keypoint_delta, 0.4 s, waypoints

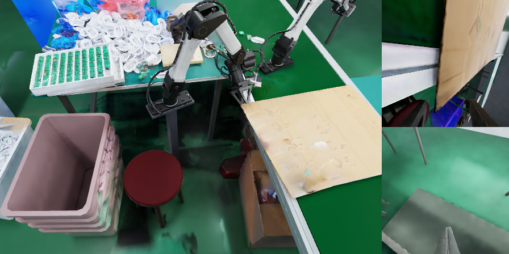R 919 691 1344, 65 55 52, 61 1 -79, 0. L 259 789 716, 32 63 -71, 27 -77 -57, 54. Camera 818, 2 81 58, 100 -2 0

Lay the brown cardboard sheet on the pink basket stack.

R499498499501500499501500499 L504519490503504504502496496
